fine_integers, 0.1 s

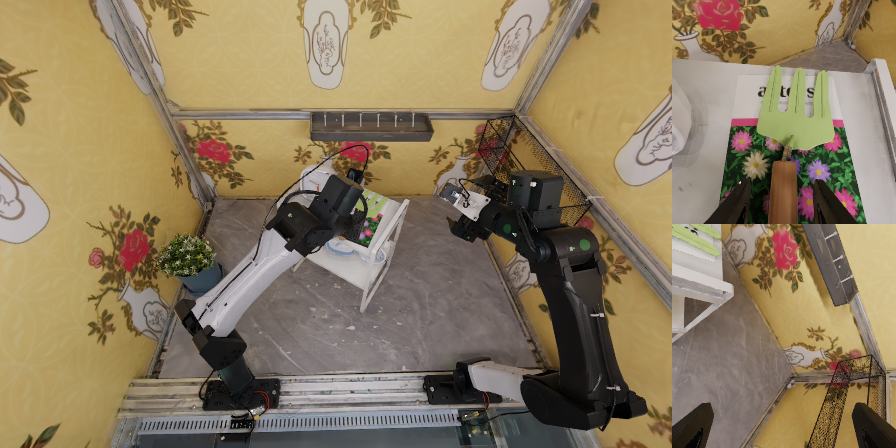R 311 -248 433, 85 16 -49, 51 -46 73, 92. L 327 5 372, 69 -37 -62, -47 -88 1, 45. Camera -130 61 894, 64 -2 -77, -2 -100 1
31068,-24817,43339,20094,13442,12929,9171,32659,542,37196,25686,-6395,12386,4456

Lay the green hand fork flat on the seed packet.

31080,-24829,43323,20095,13433,12910,9220,31189,1451,38723,25999,-6296,12236,4568
